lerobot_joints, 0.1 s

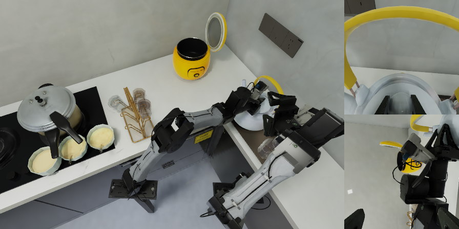R joints -51 44 76 -68 -55 55, 198 -257 382, 93 16 -34, -32 -13 -94, 92. L joints -56 131 103 17 3 -1, 370 -332 208, 51 -84 -20, -85 -52 3, 27. Camera -177 40 900, 54 3 -84, 4 -100 -1
{"right_j1.pos": -50.7, "right_j2.pos": 44.2, "right_j3.pos": 76.1, "right_j4.pos": -68.1, "right_j5.pos": -55.0, "right_j6.pos": 54.5, "right_grip.pos": 99, "left_j1.pos": -55.9, "left_j2.pos": 130.8, "left_j3.pos": 102.8, "left_j4.pos": 16.7, "left_j5.pos": 2.6, "left_j6.pos": -0.9, "left_grip.pos": 30}

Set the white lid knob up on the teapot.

{"right_j1.pos": -51.3, "right_j2.pos": 43.5, "right_j3.pos": 75.7, "right_j4.pos": -67.7, "right_j5.pos": -55.6, "right_j6.pos": 54.0, "right_grip.pos": 100, "left_j1.pos": -56.3, "left_j2.pos": 132.4, "left_j3.pos": 105.3, "left_j4.pos": 16.1, "left_j5.pos": 1.4, "left_j6.pos": 0.0, "left_grip.pos": 0}
